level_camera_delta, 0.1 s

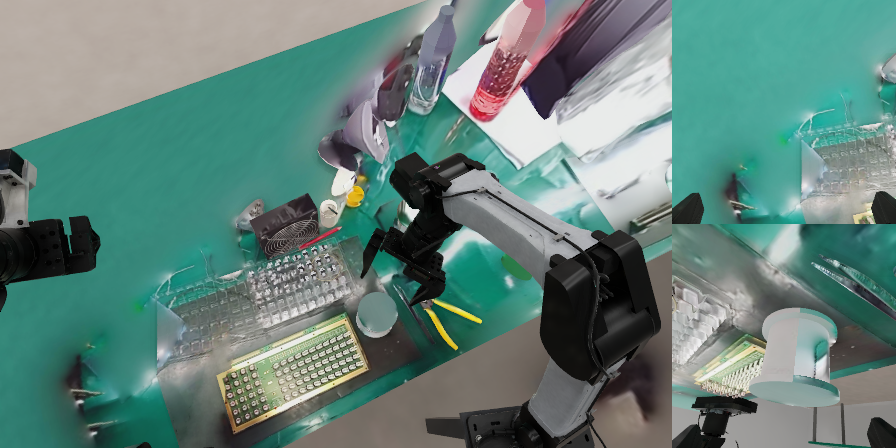R 93 717 211, -38 82 -42, 86 16 -48, 95. L -368 521 205, -12 89 43, 98 4 17, 94. Camera 817, 0 91 42, 100 0 0

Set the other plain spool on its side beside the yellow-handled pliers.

R500499495496500499501 L504482482505505496501
